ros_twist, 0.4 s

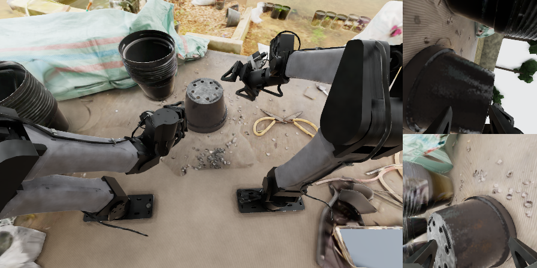R 383 -149 131, 47 62 -62, -5 -68 -73, 92. L 289 36 111, 92 -28 -29, 31 5 95, 45. Camera -85 -7 555, 52 -4 -85, -5 -100 1

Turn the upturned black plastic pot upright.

right_twist: {linear: {x: 0.027, y: 0.034, z: -0.016}, angular: {x: -0.01, y: 0.01, z: -0.01}}
right_gripper: {position: 0.092}
left_twist: {linear: {x: 0.001, y: 0.000, z: -0.002}, angular: {x: 0.00, y: 0.00, z: 0.01}}
left_gripper: {position: 0.044}
